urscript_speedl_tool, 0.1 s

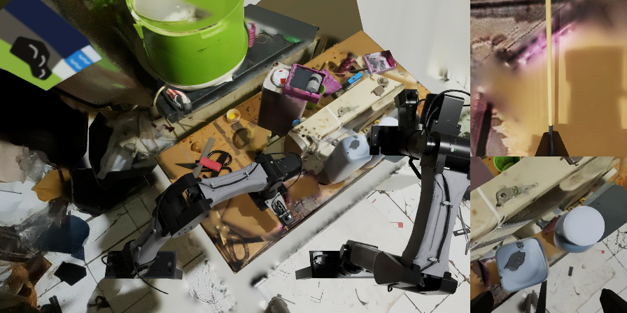R 385 741 352, 0 86 51, 100 0 -1, 92. L 111 1029 261, 12 98 -13, -83 3 -55, 3. Camera 1054, 0 93 38, 100 -1 0

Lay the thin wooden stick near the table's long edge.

speedl(in_tool([0.000, 0.000, 0.000, 0.00, 0.00, 0.00]), a=5) # right
rq_move(0) # right
speedl(in_tool([-0.004, 0.008, 0.030, -0.06, 0.00, -0.02]), a=5) # left
rq_move(255) # left
